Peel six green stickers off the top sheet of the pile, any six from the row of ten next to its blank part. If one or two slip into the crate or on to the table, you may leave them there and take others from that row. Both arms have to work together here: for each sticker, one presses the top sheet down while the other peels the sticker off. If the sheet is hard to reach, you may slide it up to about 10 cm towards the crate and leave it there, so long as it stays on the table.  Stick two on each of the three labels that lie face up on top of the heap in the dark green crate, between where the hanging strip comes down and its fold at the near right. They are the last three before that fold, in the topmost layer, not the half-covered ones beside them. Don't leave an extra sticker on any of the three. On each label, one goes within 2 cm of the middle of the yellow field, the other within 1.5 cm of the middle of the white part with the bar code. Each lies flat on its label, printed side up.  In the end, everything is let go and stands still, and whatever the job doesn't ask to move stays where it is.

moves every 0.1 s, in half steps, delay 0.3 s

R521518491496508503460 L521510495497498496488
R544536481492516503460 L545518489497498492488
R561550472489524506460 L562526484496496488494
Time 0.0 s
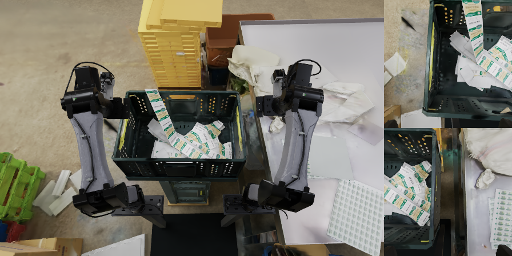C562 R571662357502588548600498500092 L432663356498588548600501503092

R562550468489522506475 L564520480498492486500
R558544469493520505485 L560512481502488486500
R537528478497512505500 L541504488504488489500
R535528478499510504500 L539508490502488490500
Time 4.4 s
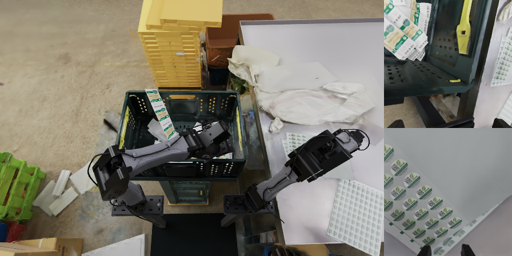C562 R637733329507600504566499425029 L533703334548584526583447518081

R493500497 L592480504502496475500
R493500497 L608486504502498475500
R494500499 L585488503503498479500
R496500499 L585488503501498480500
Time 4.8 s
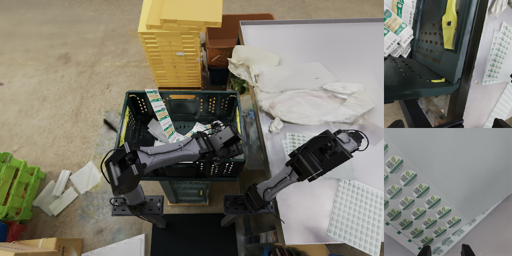C562 R637734329506600503566498425029 L545706333553581525579442519081

L592484504501498478500
L608486504502500475500
L585486501501500480500
L585490501501500480500
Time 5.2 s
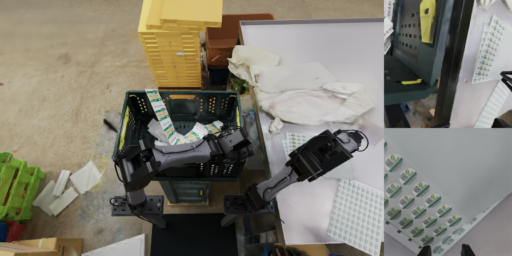C562 R636734328505600502566498425029 L555708332557578524576438519081

L591488502501498478500
L609492501500500474500
L587492499501500478500
L583494503501500478500
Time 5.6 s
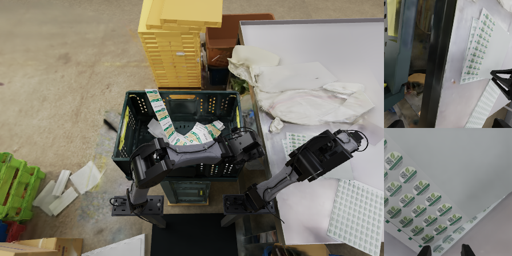C562 R636734328505600502566498425029 L568710332563574523572433519081

L588496509502500475500
L607498510504500473500
L585498503503500477500
L584500505503500477500
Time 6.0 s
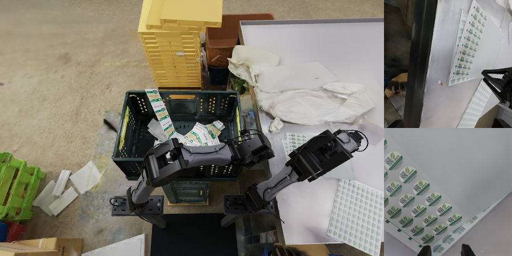C562 R636734328505600502566498425029 L577713332567571523568429519081

L587500513504500475500
L602504521506500471500
L577504516505500477500
L575508515505500477500
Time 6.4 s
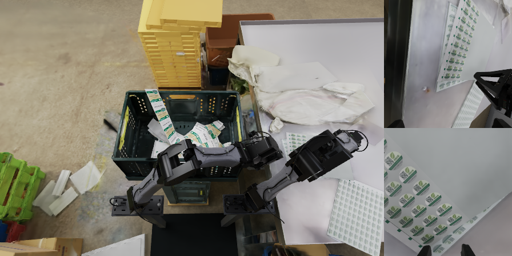C562 R636734328505600502566498425029 L590718333573565523562424518081

L580504518506500475500
L590502521508500472500
L567500514507500479500
L556500512505500481500
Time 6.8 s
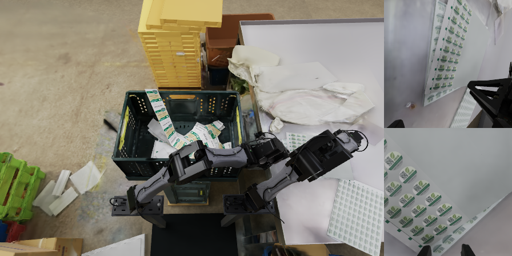C562 R636734328505600502566498425029 L600723336577559524557419517081

L554494510505500481500
L559492513505500479500
L550498510505500483500
L542500508504500485500
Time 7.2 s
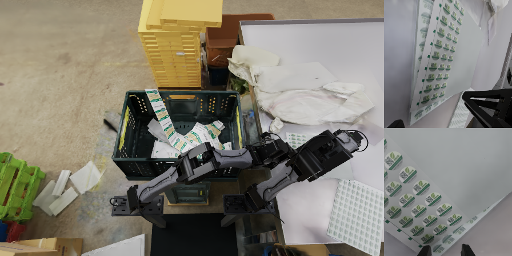C562 R636734328505600502566498425029 L608726338581554525552416516081

L533496507504500487500
L531492505504500487500
L531492505504500487500
L533492507504500487500
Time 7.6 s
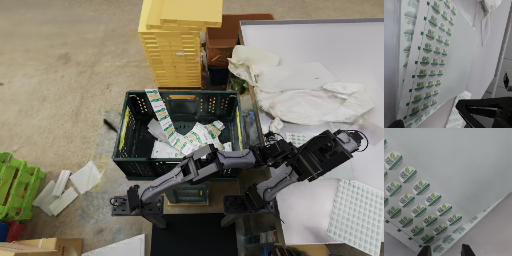C562 R636734328505600502566498425029 L613729339583551525548414515081

L533496507504500487500
L527498504502500490500
L521496503502500490500
L516492502503500491500
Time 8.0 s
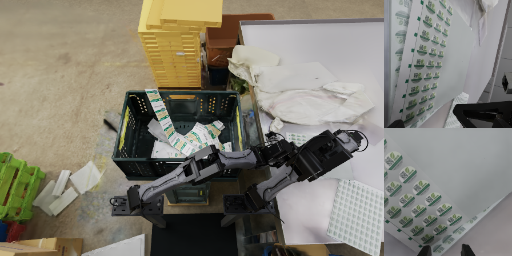C562 R636734328505600502566498425029 L615729340584548526546412514081

L516488502502500490500
L516488502503500491500
L516488502503500491500
L512492502503500493500
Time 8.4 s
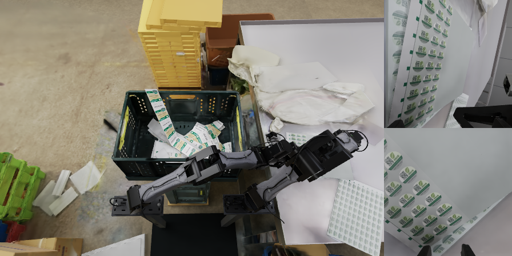C562 R636734328505600502566498425029 L616730340584548526546412514081

L508496501
L504498499
hold
hold
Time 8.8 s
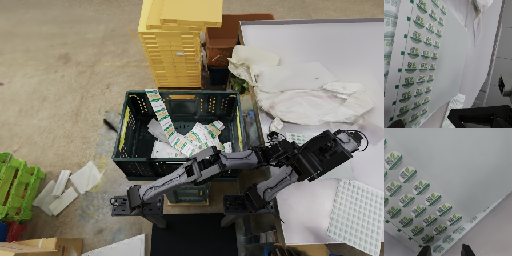C562 R636734328505600502566498425029 L618729341586545526543411513081

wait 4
R503518495 L506504501
R506538489 L512510502
R510546486 L517516503
R508548487 L514528502
